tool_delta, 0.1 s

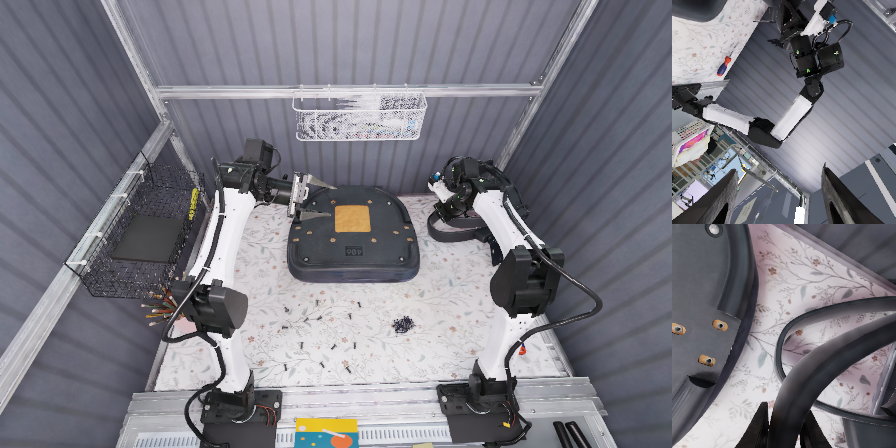R 342 708 633, -3 88 48, 89 -19 41, 22. L -23 490 479, 96 27 2, 19 -74 64, 58. Camera 881, -1 77 64, 100 1 0

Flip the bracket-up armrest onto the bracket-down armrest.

R506504526498491502478 L529463516514515508457
